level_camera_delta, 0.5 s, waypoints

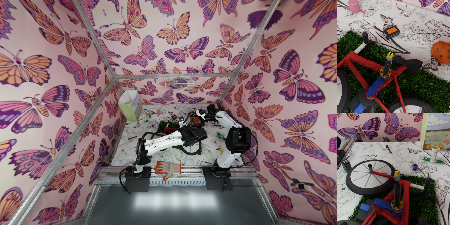R 182 648 449, -97 24 -1, -1 -1 100, 93. L 90 612 358, -9 60 80, 96 -16 22, 44. Camera 883, -1 77 64, 100 2 0

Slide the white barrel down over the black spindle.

R500502500500500500500 L468466532483510489501
